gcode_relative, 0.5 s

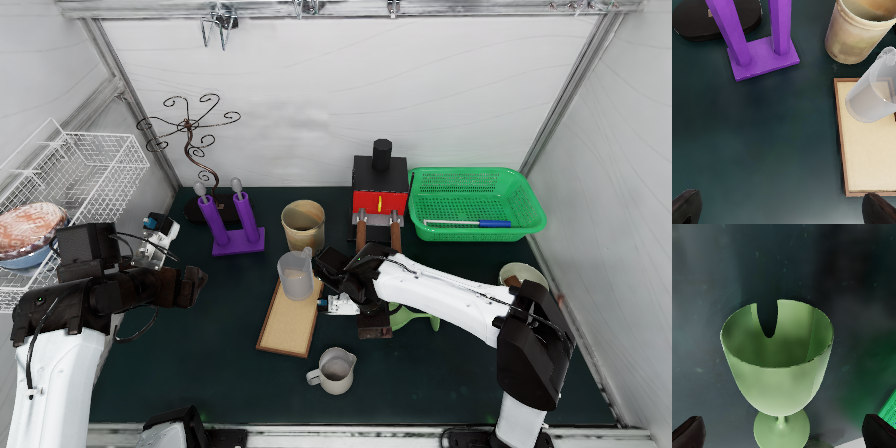R 254 -69 109, 26 -23 -94, 96 2 26, 93. L 250 320 260, 66 -14 -74, -20 -98 0, 94. Camera -78 14 792, 65 1 -76, 1 -100 -1

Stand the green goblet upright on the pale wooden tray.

T1 G91 G1 X10.4 Y-1.0 Z-25.3 A0.8 B-0.7 C0.4 S93.8
T2 G91 G1 X0.0 Y0.0 Z0.0 A0.0 B0.0 C0.0 S93.8
